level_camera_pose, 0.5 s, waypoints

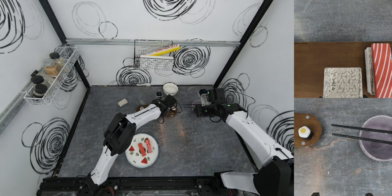R 318 612 421, -8 82 57, 99 0 14, 49. L 84 708 492, -6 77 64, 100 1 8, 36. Camera 800, 1 77 64, 100 -1 0
R579653355492582557599500514049 L521677373494577564600501508036

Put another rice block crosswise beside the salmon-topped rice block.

R579653355492582557599500514050 L522683378495577564600501507025
